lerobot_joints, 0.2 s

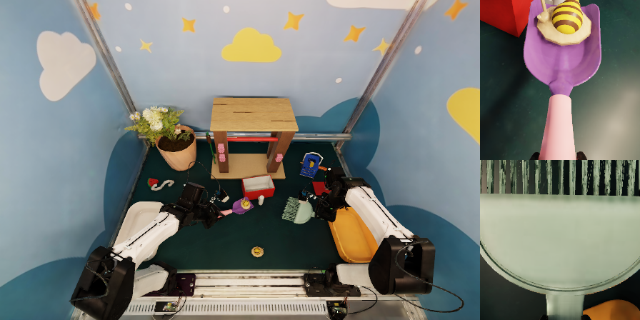R joints 2 79 59 -66 -7 -62, 236 -285 122, 6 11 -99, 90 -44 0, 22. L joints -21 70 36 -21 30 21, 238 117 111, 27 -65 -71, -83 -53 16, 22. Camera -105 57 884, 64 -2 -77, 0 -100 2
{"right_j1.pos": 1.6, "right_j2.pos": 79.1, "right_j3.pos": 59.0, "right_j4.pos": -65.6, "right_j5.pos": -6.9, "right_j6.pos": -62.5, "right_grip.pos": 24, "left_j1.pos": -21.2, "left_j2.pos": 69.7, "left_j3.pos": 36.1, "left_j4.pos": -20.5, "left_j5.pos": 30.1, "left_j6.pos": 21.2, "left_grip.pos": 25}

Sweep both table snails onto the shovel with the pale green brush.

{"right_j1.pos": -7.1, "right_j2.pos": 77.4, "right_j3.pos": 60.1, "right_j4.pos": -68.3, "right_j5.pos": -6.6, "right_j6.pos": -65.2, "right_grip.pos": 5, "left_j1.pos": -27.1, "left_j2.pos": 74.4, "left_j3.pos": 42.6, "left_j4.pos": -13.3, "left_j5.pos": 21.5, "left_j6.pos": 9.3, "left_grip.pos": 5}
